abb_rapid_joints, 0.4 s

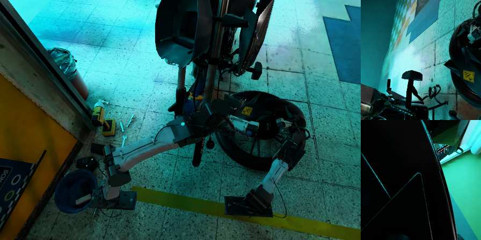R joints -41 194 140 89 -63 -34, 545 -588 272, 87 42 26, -3 -47 88, 52. L joints -66 114 124 -30 -11 63, 269 -204 676, 56 -76 -33, -50 1 -87, 92. Camera -105 -13 1268, 49 3 -87, 5 -100 -1
T_ROB_R: MoveAbsJ [-41.1,193.6,139.9,88.7,-62.8,-33.9], vmax, fine, tool0;
T_ROB_R: g_MoveTo 51.7;
T_ROB_L: MoveAbsJ [-65.5,113.5,124.1,-30.5,-11.4,62.6], vmax, fine, tool0;
T_ROB_L: g_MoveTo 92.1;

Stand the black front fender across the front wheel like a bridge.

T_ROB_R: MoveAbsJ [-41.0,195.6,138.9,88.4,-60.4,-35.2], vmax, fine, tool0;
T_ROB_R: g_MoveTo 51.1;
T_ROB_L: g_MoveTo 92.2;
